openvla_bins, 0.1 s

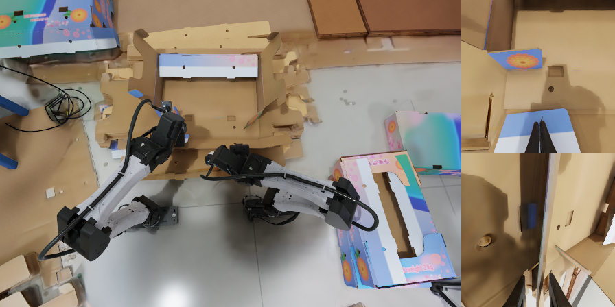R 28 -13 940, -4 -41 91, -5 -91 -41, 23. L -204 -83 909, -5 -38 92, 100 -1 5, 0. Camera 1017, 3 -36 -93

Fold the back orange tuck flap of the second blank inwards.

143 125 122 126 121 139 64 138 139 119 127 127 132 33
